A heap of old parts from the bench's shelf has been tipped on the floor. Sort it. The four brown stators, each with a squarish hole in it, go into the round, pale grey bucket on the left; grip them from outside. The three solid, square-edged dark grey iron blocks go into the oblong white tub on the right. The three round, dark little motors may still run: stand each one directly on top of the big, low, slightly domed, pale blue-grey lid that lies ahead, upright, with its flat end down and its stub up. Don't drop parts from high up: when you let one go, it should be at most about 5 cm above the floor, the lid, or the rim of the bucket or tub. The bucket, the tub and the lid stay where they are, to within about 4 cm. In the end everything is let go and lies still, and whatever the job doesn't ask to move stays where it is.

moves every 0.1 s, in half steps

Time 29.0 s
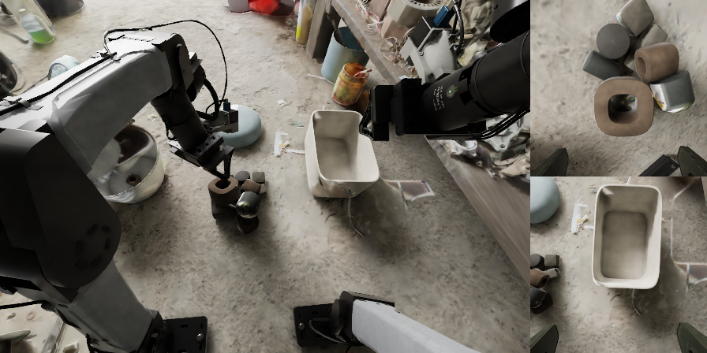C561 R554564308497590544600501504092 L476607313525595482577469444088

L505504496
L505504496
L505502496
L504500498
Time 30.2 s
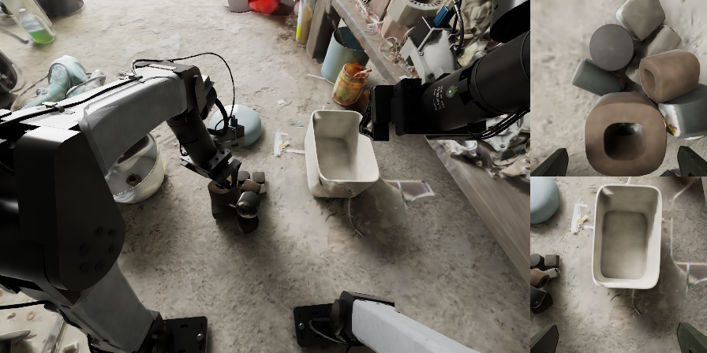C561 R554564308497590544600501504092 L479618311525595481577469445088

L509526489
L507520493
L509520494
L505510496
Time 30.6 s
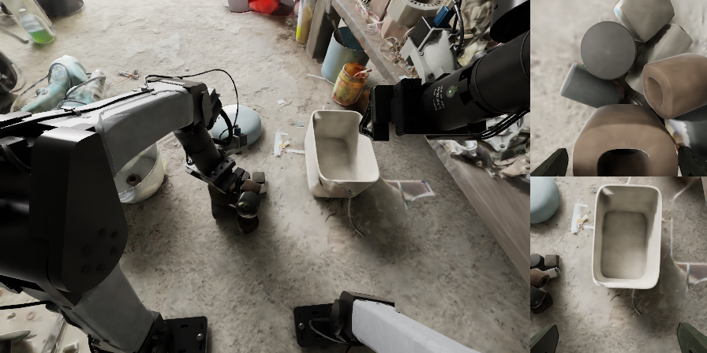C561 R554564308497590544600501504092 L481623309525595481578469445088

hold
L500494500501498498460
L499494502501498498460
L499494502501500498460
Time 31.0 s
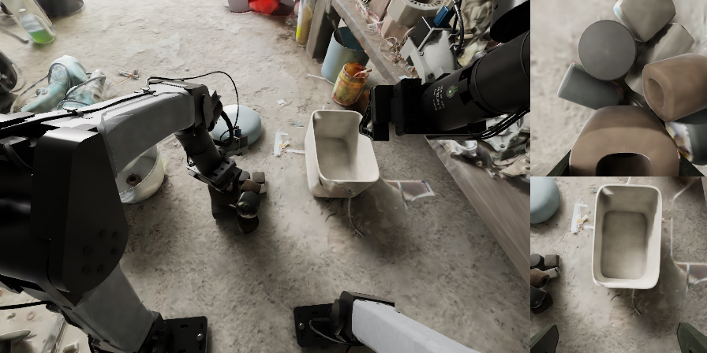C561 R554564308497590544600501504092 L481623309525595481578469445068

L500494500501500498460
L500494500501500498460
L500478500
L500464500
L501432503
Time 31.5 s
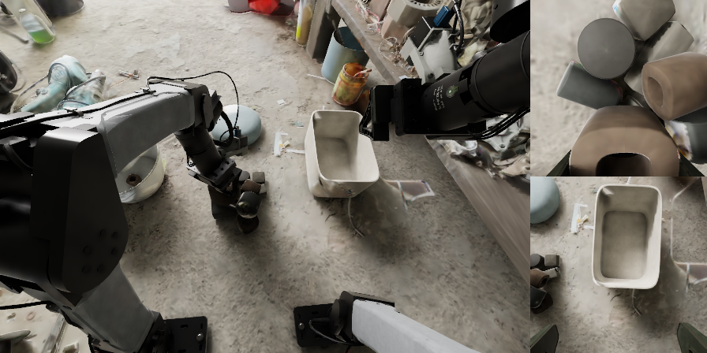C561 R554564308497590544600501504092 L480622308524595478578468446068

L501400506
L506386520512500496490
L508384532520500494490
L505412525518500495490
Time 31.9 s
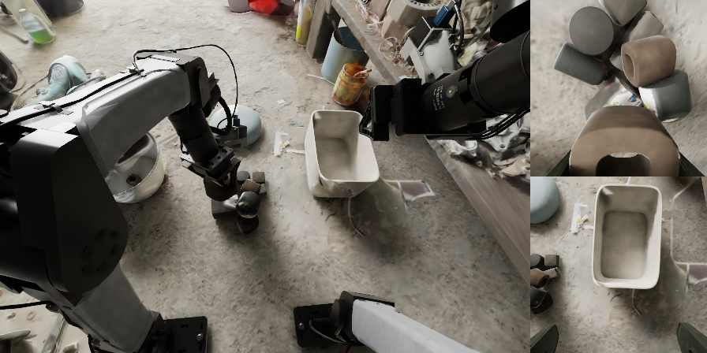C561 R554564308497590544600501504092 L480610307524594475578466447068

L505436518517500497490
L505454515515500495490
L504458512514500497490
L503458514514500497490
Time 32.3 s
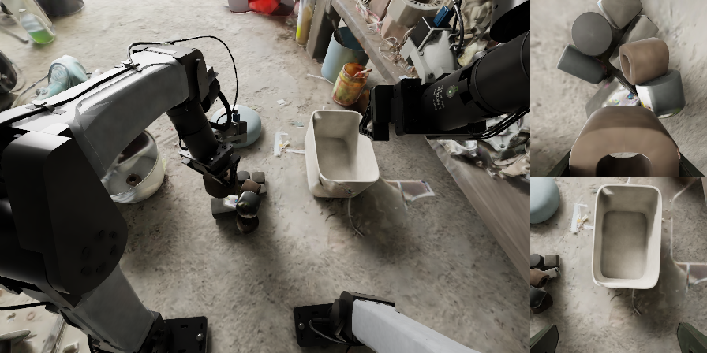C561 R554564308497590544600501504092 L480609308524594476578467447068

L503458514514500497490
L502464511512500496490
L503474507509500497490
L501488503
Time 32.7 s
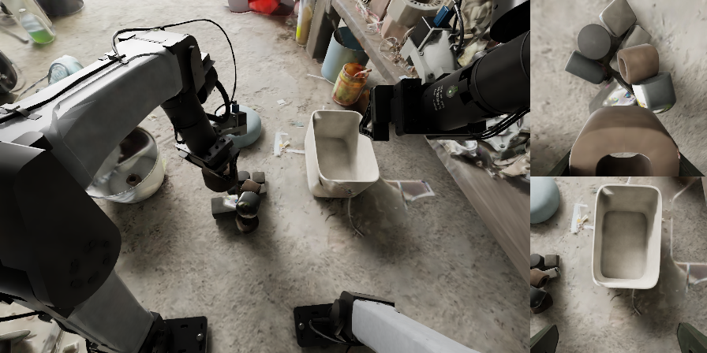C561 R554564308497590544600501504092 L481604309525595482578469445068

hold
hold
hold
L474488507503500499490
L444474513508500498490
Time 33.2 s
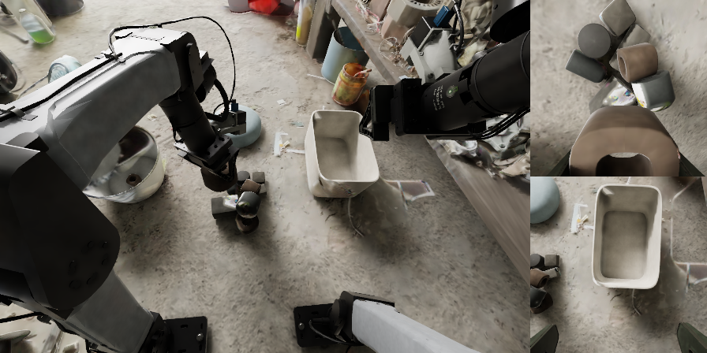C561 R554564308497590544600501504092 L479603309525595482578469445068

L401450523517500499490
L372432531526502500490
L352432537529506503490
L341442539533510505490
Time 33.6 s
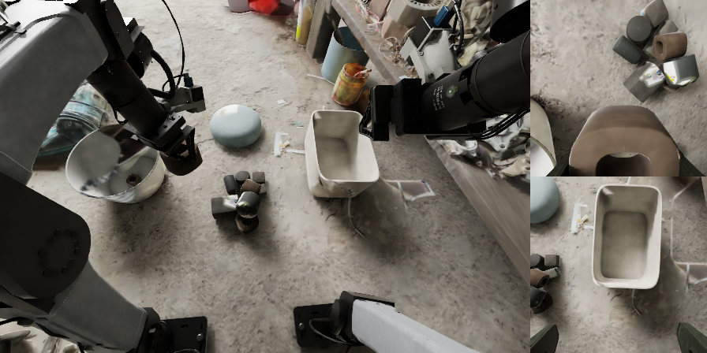C561 R554564308497590544600501504092 L458593315528596494580473447068

L328474543532512509490
L321500547532514514490
L327550542523514515490
L333592539518514517490
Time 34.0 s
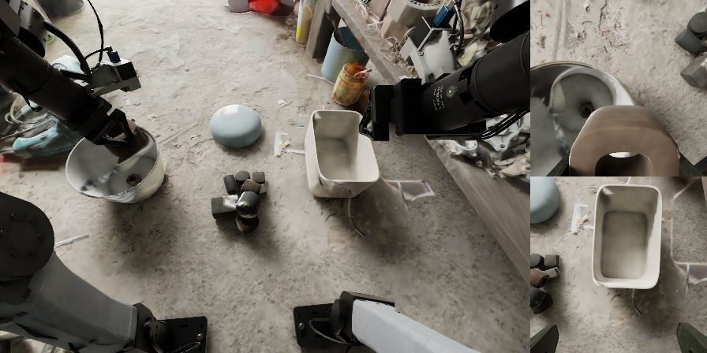C561 R554564308497590544600501504092 L429589322522596516582491444068

R484510495503480492481 L378634522512514518490
R466518490503460485481 L421662501506512516490
R446526481505434474491 L466674482493510507490
R432526477509414468500 L497656476488508500490
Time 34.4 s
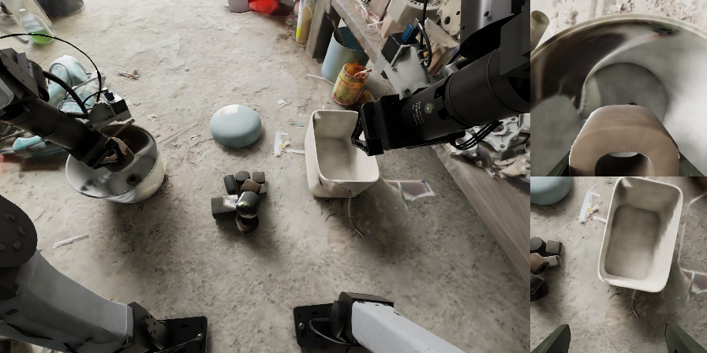C561 R548569307494590542597495525074 L415612325515596522581501441068

R427528473513404463500 L505616484491506499490
R428532474512400460500 L508594488492504497490
R429532473512398460500 L507570486491504496514
R431534474513398458500 L504554486492502497513
